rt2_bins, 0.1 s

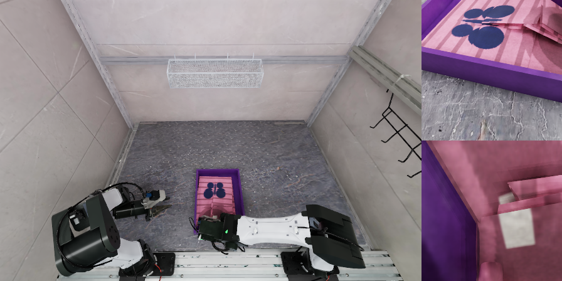R 138 1 32, 44 -4 -89, 87 -20 44, 12. L 206 245 86, 30 -86 -41, -95 -31 -6, 30. Camera -51 68 801, 64 0 -77, -1 -100 0

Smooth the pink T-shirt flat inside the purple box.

0 128 128 128 128 128 128 237 128 128 128 128 128 128 172
